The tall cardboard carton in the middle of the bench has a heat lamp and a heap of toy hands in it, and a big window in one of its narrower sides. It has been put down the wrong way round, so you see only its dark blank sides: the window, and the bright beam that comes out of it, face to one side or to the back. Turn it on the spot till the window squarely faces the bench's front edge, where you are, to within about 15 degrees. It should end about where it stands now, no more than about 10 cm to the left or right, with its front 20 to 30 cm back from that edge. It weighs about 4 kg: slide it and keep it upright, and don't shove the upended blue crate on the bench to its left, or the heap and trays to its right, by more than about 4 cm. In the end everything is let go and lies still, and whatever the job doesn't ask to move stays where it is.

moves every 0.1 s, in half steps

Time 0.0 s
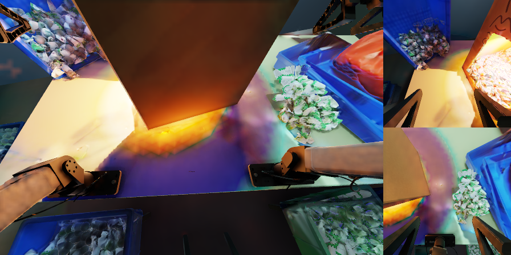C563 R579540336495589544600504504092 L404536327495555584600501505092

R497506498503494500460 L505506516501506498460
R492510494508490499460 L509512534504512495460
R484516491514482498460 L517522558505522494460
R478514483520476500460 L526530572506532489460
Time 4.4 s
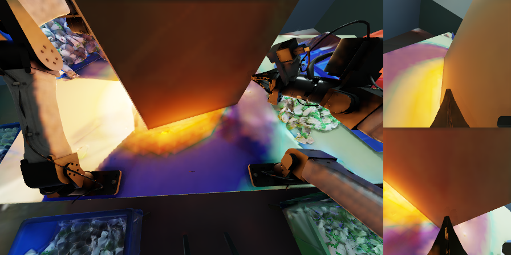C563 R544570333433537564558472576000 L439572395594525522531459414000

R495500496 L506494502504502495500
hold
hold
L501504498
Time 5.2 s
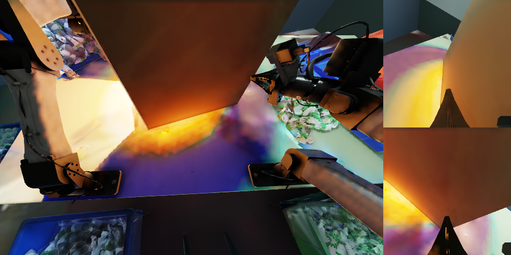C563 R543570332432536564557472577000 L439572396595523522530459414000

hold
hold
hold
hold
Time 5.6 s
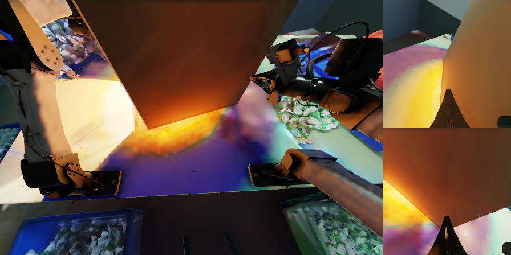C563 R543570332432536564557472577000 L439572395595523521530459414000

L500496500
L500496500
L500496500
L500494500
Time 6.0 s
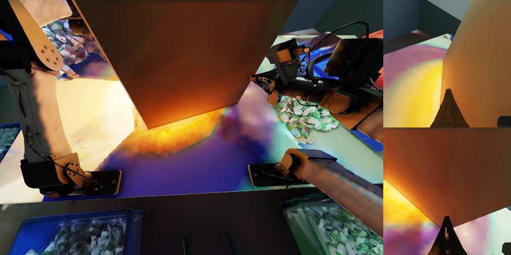C563 R543570332432536564557472577000 L439572395595523521530459414000

L500494500
R496500515 L500492483503502502500
R491500531502498501500 L505492466
R497498538500504500500 L515484456504504498500
R505496539500508497500 L524466458506506495500
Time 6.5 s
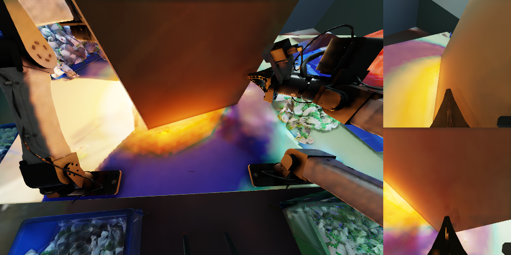C563 R542572336431536562556472578000 L440576391595524520529456415000

R514484538505514496500 L531456463506510489500
R519474537508516496500 L538454463500512483500
R522474537506512499500 L537454455497514480500
R525472539504508501500 L538456443494514478500
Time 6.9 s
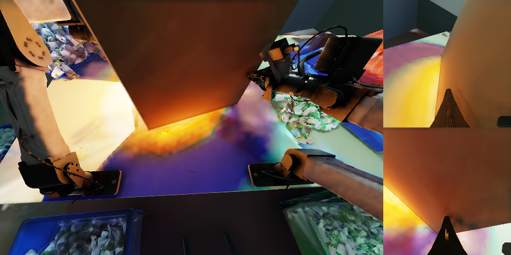C563 R542572338432536564557471577000 L440575389595524521529460413000

R531468546504502505500 L536456429496514479500
R533468550502494507500 L539460419497514480500
R538468556500488510500 L538462406500514483500
R537466561500482513500 L540466400505512486500
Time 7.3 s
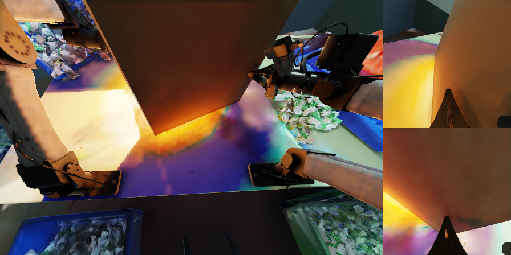C563 R545573340428536559555478581000 L439574379596522518526458413000

R542462580497476518500 L542468399508512489500
R537460593500470520500 L538470401510510490500
R539446607503468522500 L536476407510510490500
R536446615506466525500 L533478410512508491500
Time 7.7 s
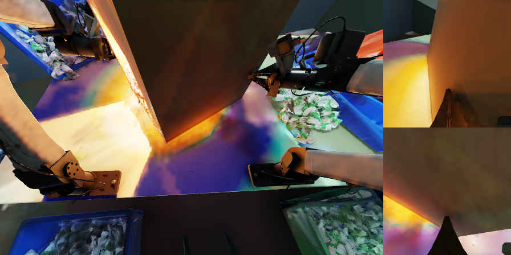C563 R547576344418536545548499588000 L440573366596520519525463411000

R534432618519470522500 L538480433508510493500
R518436589529478512500 L538482436509510494500
R510432600521472518500 L540482430510510493500
R502414627522466524500 L542482419510508493500
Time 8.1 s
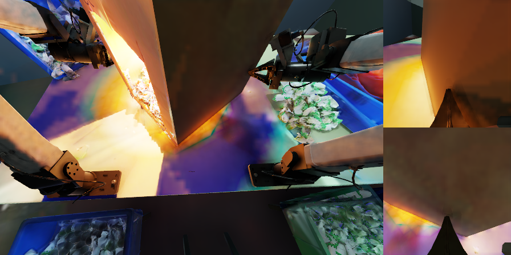C563 R548580348414536537544512589000 L441572358596519520525470408000

R494422634529464525500 L543482420512508494500
R488398629538466523500 L542482441505510494500
R492408627547472521500 L541484456493510490500
R480400613548472523500 L543488457497510490500
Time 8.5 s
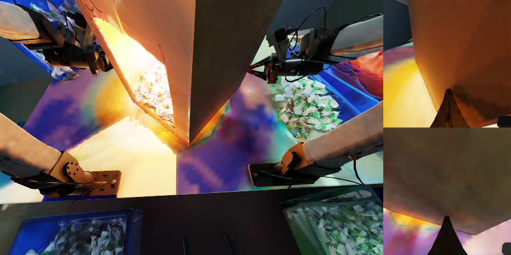C563 R548581354411534530538520590000 L442572352596520522526478406000

R472406619541470526500 L543486440502510491500
R467394626542468527500 L545488444496510492500
R472400609548474523500 L545488454491512488500
R465380616553474525500 L543490470490512487500
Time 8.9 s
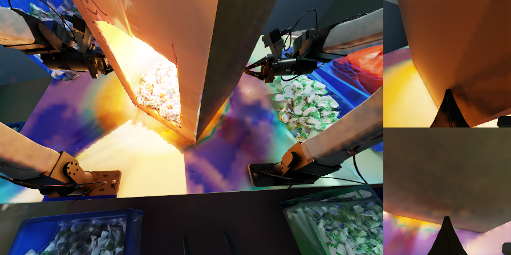C563 R547581361409532526533520592000 L443571349595520523527482405000

R470388605550478523500 L546490469490512487500
R453422542523478525500 L547490461497512490500
R442430544512474527500 L548490446499512492500
R430432553512472527500 L551490436500514493500
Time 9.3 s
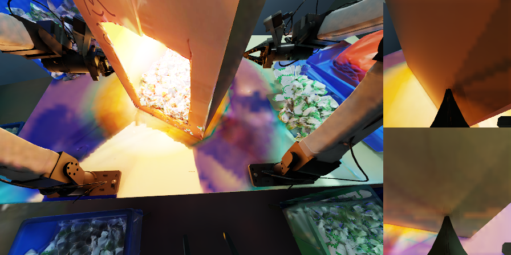C563 R547577373407527525529513595000 L443571346595520525528485405000

R423438549511470526500 L553490430500516493500
R417442540508470523500 L556490429502518491500
R411446535506468522500 L556490429502520491500
R406452532507468520500 L559490429503522490500
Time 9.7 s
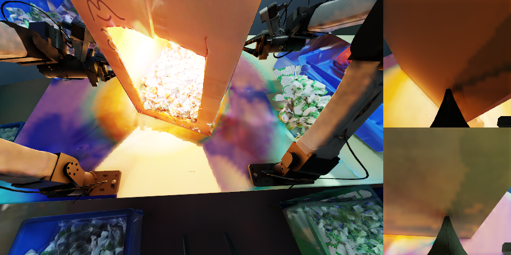C563 R544575382405523520524516596000 L445571340594522526529490405000

R404456528510468520500 L562490431504524491500
R400458522511468518500 L566488429506524489500
R397464517510468517500 L565488431506526489500
R394466515511468516500 L569488429501526488500
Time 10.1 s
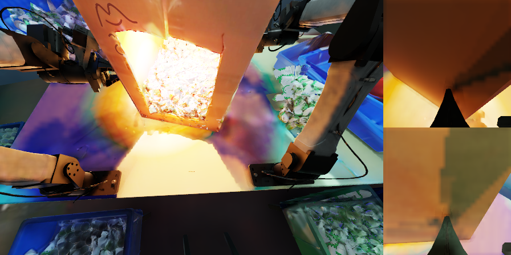C563 R541574388403520516520515597000 L448571335594523525526496404000

R389468511511468516500 L566486432501528488500
R370460519518464516500 L567486428500530487500
R366460524524464515500 L569486432500530487500
R369468501516466515500 L564488438501528488500
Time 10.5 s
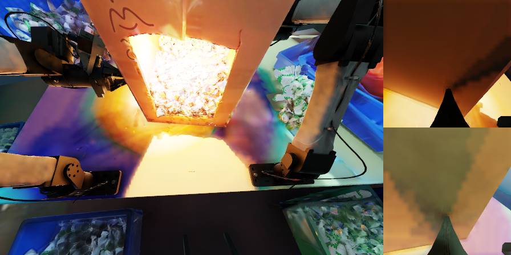C563 R538572396403519514516507599000 L454571329595524520521499402000

R375474493512468514500 L565488441498528489500
R376476484508468513500 L557488448496528489500
R377478477503468512500 L551488453496526489500
R401482478500474510500 L535492467498518493500
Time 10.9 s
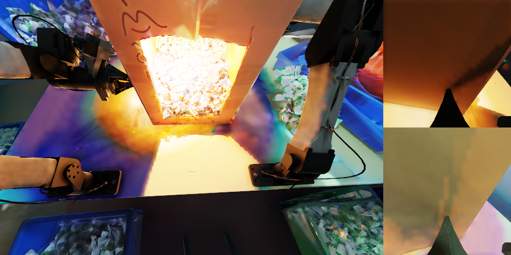C563 R535572400403518514514500599000 L458571326596523515516499401000

R429486481498480509500 L520494477498512499500
R460484483498486506500 L499494484499508502500
R488484486499490504500 L482492491502504504500
R490484490502492504500 L482486511515502504500
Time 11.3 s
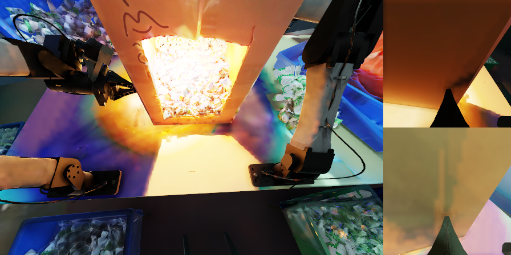C563 R535571399403520512513504599000 L458572320596526510513490401000

R514482491509496504500 L459480524522498504500
R537480488506500505500 L436478522516494505500
R533480493506502505500 L448482526522494504500
R546470495513508500540 L447474527534494508540
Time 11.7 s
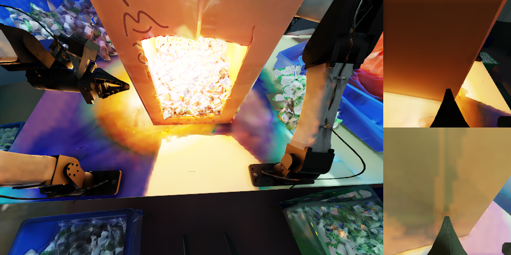C563 R536571396403520511512504599008 L451570320595527513516489402009

R560466487507514498540 L446468519523490510540
R562458481504516495540 L443468522520488510540
R562432477506520492540 L450464520519486514540
R561422473506524489540 L455454516515482516540
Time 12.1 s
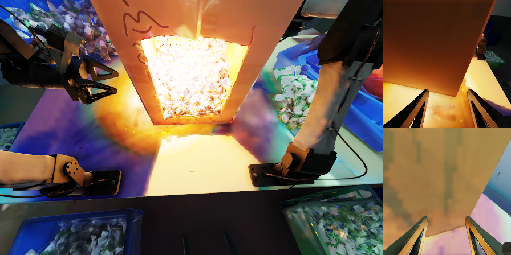C563 R544568393404522518519502598075 L444566321593530520523494403076

R555426474501522488525 L463450512511480516523
R550436477494522491509 L470450510506482512508
R537462488493516492500 L478466509500486507500
R525482494492512497500 L483480512499490504500
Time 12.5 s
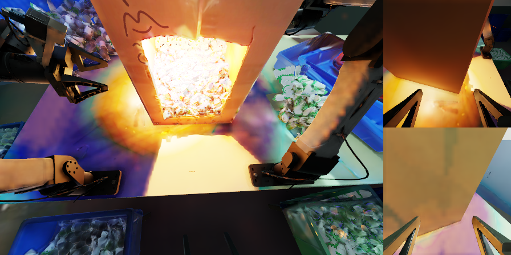C563 R548560390406525525526500597091 L441561321590534528530499405092

R518488499495508496500 L486486512500494503500
R516488499497506498500 L490488513
R500500500500500500500 L500500500500500500500
hold
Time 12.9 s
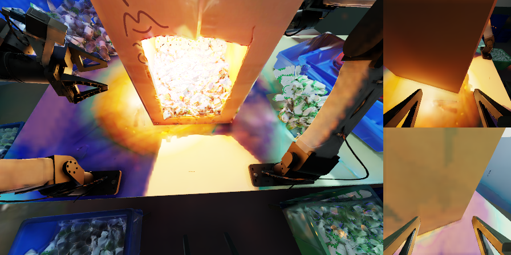C563 R549561390407526525526501596091 L441561321590534528531497405092

hold
R506500499
R506500499
R506498499
R506498502
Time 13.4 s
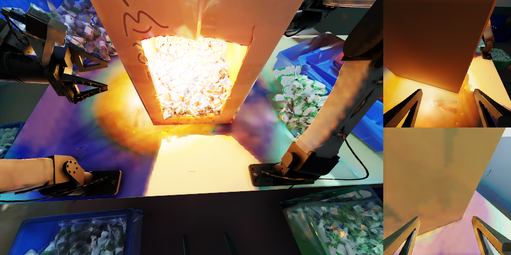C563 R549561390407526525526501596091 L441561321590534528531497405092

R504498501
hold
hold
hold
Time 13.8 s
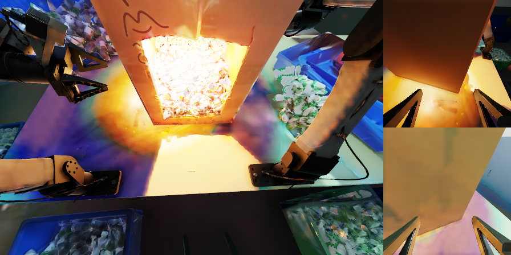C563 R549561390407526525526501596091 L441561321590534528530498405092

hold
hold
hold
hold
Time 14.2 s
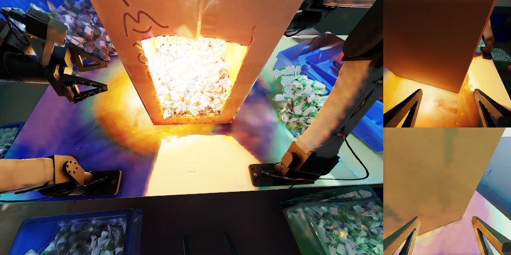C563 R549561390407526525526501596091 L441561321590534528530498405092

hold
hold
hold
hold
